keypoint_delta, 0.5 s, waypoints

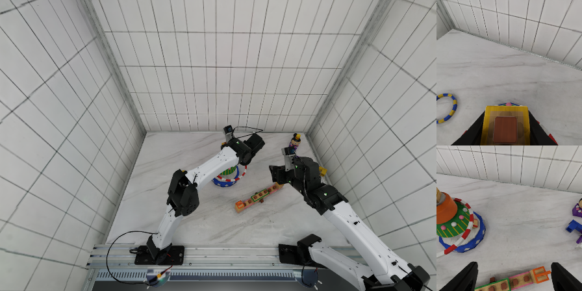R 264 635 424, -19 52 83, 98 2 22, 73. L 37 648 545, -36 53 77, 91 2 42, 31. Camera 893, 0 76 65, 100 0 0

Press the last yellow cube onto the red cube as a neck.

L504501499457492485514493508
